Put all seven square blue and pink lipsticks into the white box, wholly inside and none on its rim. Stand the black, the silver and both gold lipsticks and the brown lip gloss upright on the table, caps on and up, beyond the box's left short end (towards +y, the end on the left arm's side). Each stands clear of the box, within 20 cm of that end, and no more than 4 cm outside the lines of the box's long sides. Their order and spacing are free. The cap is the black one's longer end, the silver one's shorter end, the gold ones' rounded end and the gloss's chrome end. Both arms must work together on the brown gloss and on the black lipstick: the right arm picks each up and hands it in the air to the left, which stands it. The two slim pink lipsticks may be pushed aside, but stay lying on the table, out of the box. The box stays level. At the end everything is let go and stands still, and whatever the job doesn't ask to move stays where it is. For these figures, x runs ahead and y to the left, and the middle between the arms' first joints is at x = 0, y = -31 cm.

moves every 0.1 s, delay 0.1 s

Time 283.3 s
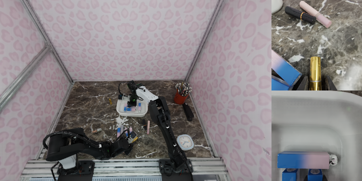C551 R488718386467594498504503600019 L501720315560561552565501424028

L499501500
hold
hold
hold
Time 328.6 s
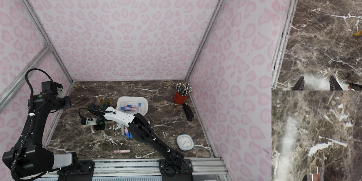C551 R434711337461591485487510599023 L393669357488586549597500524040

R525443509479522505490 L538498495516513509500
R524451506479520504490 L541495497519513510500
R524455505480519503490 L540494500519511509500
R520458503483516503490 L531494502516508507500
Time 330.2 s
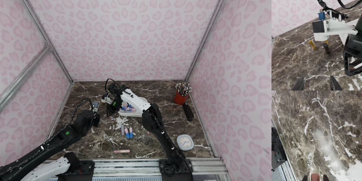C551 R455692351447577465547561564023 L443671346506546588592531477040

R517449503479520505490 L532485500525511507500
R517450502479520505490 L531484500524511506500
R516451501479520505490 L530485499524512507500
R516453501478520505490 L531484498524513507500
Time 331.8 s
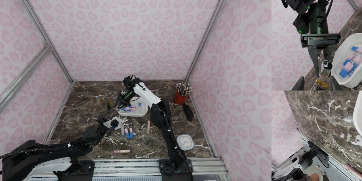C551 R467680359426554460565574482023 L470670343544497590563572472040

R507465500493507506490 L509493494510508501500
R505465500496505507490 L506494494507507500500
R504467499498503506490 L502492494506505498500
R504468498500502506490 L500493494504504498500
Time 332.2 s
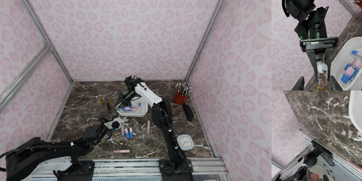C551 R468679360424552460563573473023 L472669343549493587559576473040

R504469498500502506490 L500496494503503498500
R504469498500502506490 L499497495503502499500
R504472498501501505490 L499497496503502499500
R503481498501501504490 L500496497
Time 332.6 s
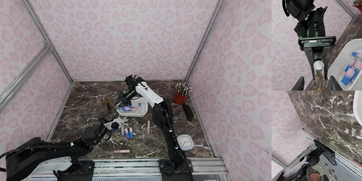C551 R469674360422549462560575473023 L472668341551491586559576473040

R501492498 L500497498
hold
R500505500
R500506501
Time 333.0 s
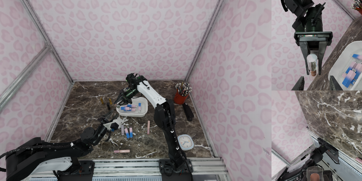C551 R469670359420547462558577473023 L472667341551489585560576474040

R499506501
R500506501
R499505501
R499503501
R499502501
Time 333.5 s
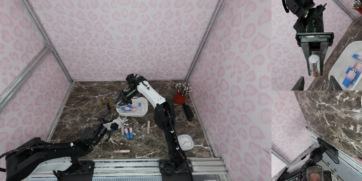C551 R469671359421547462559576473023 L472667341551489585560576474040

R499502501
R500502501
R500502501 L501499507
R500502501 L503497514
R500502501 L506496519
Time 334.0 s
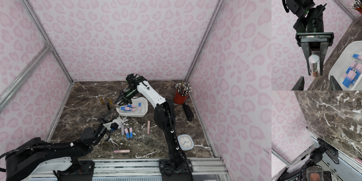C551 R469671359420547462558577473023 L472667342551489585560576474040

R500502501 L511494519
R500502501 L512494515
R500502500 L511494512
R500502500 L509495511
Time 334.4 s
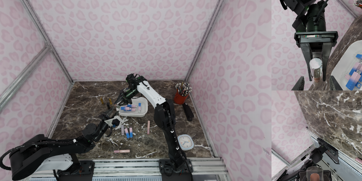C551 R469671359420547462558577473023 L473667346551490586559577475040

R500502500 L509494511501502498500
L507495510
L508494509
L508491509501501497500
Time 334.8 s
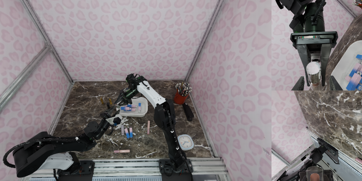C551 R469671359420547462558577473023 L475668349551491585558577474040

L507489508501501497500
L505491507501501497500
L504494505
L504495504
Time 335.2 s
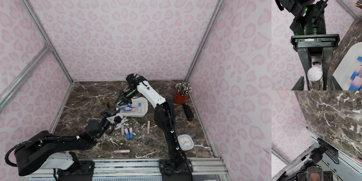C551 R469671359420547462558577473023 L476667350552490585558577474040

L504495504
L504495504
L503495503
L501496502
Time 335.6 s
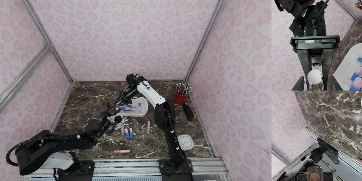C551 R469671359421547462558576473023 L477666351552489585559577474040

L500498501
hold
hold
hold
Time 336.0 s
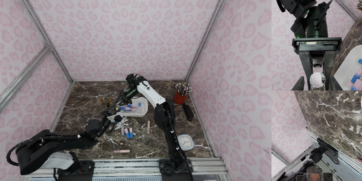C551 R469671359421547462559576473023 L477665351552488584560576474040

hold
L500500500500500500461
L500500500500500500461
L500499500500500500482
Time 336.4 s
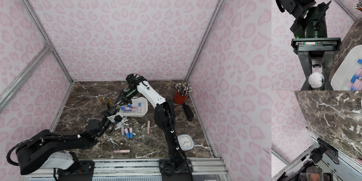C551 R469671359420547462558576473023 L477666351553489584559576473020

L499499500500499500482
L499499500500499500482
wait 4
R500500500500500499519
R500500500500500499519
R500500500500500500516
hold
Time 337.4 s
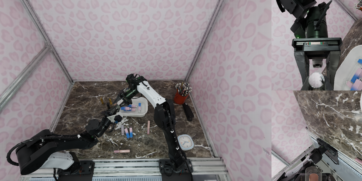C551 R470671359421548462559576473040 L477666351552489585560576473020

hold
hold
R508495503 L495501491
R516492506 L489503483
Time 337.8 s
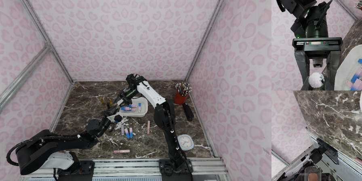C551 R470671359421548462559576473040 L476665351552489585560576474020

R525501501503499496500 L477515486496499497490
R531513494506499492500 L469528493492497495490
R527517488506499491500 L474531499490497494490
R523515483511498489500 L475530509489497491490
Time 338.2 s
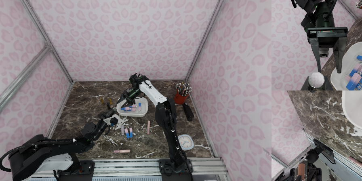C551 R478679359425553461565570470040 L469670348549491587563573472020

R518508484517497490500 L477527516488497487490
R515505486518497491500 L479527518489498487490
R513510485519497489500 L482530518487499486490
R512516486519497487500 L484529519486500485490
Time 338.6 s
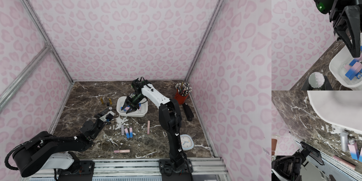C551 R483684353433565465574564478040 L461677355541497591572562469020

R509514489517498489500 L488522515489501486490
R509514491518498488500 L489522517488500485490
R510516491520499486500 L490522520487500482490
R508509494516500489500 L493515516490500486490
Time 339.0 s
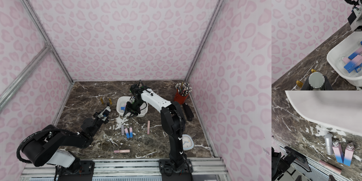C551 R487693347445578471583554490040 L455685362537505593581548465020

R508509495517500488500 L493519516489499485490
R508511497519500486500 L493522515487499483490
R511516492520500483500 L490531518483497482490
R510514491520500482500 L490532515482496481490
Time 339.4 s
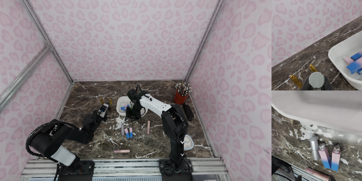C551 R489699342458588478590543498040 L452689368534509593587534465020

R507505499517502488500 L496525508486499486490
R507503504517502488500 L498526505485499487490
R507502504517503488500 L498527503485498487490
R507502501516502489500 L498527503486498488490
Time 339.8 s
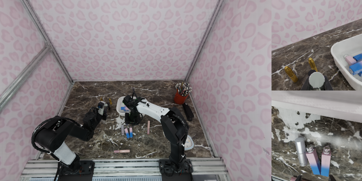C551 R491705338475596489596526506040 L449694372532517593593514466020

R506500500515502489500 L498528501488499491490
R506498503515502491500 L498526500490500494490
R505496504514502491500 L499522499492500495490
R506496503513502492500 L500518499494500496490
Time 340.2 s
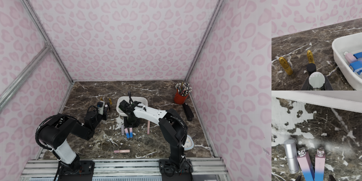C551 R492708336485599497598515509040 L449699373531522592594505467020

R505496503512502493500 L500517498496501497490
R506498502512503493500 L500517498497501499490
R506498502511502493500 L500515499
R505496503509502495500 L500509499
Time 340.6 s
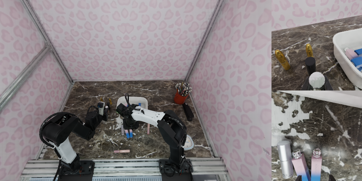C551 R493710335495600506599505512040 L449704373531526591595502468020

R504494504507503498500 L500505499
R504494504505503499500 L500503499
R503495503505503500500 L500503498
R502494503504502500500 L500504498
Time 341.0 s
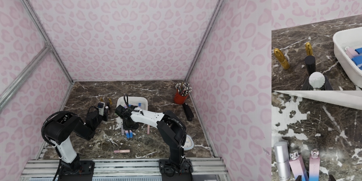C551 R493710335497600508599502511040 L449704373531526592595502468020

R502494503504502500500 L500504498
R500493503504501501500 L500504498
R500493502503501501500 L500503498
R499494501 L499503498
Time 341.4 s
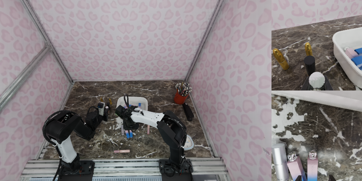C551 R494710336498599511599501510040 L449705373532525591594501467020

R499497500 L499503498
L499503498
L500502498
hold
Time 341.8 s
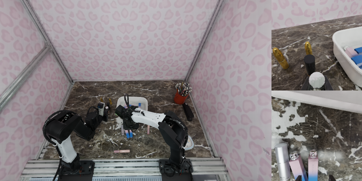C551 R493709336497599512600502509040 L449705373532525591594501467020

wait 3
R500506502500500500494 L500505500
R499510504500500500494 L500508500
R499511505 L500509500
R499512505 L500506500
